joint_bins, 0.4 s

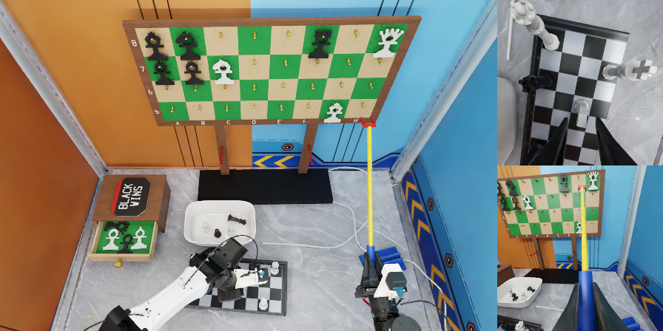R joints -7 34 27 13 -10 2, 292 -304 324, 99 7 9, 7 -100 -2, 18. L joints -40 104 78 -48 12 41, 280 26 87, 6 -31 -95, -99 -13 -2, 38. Camera 4 -18 1129, 57 1 -82, 1 -100 -1

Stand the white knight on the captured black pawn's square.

128 128 128 128 128 128 0 128 134 132 125 125 128 104
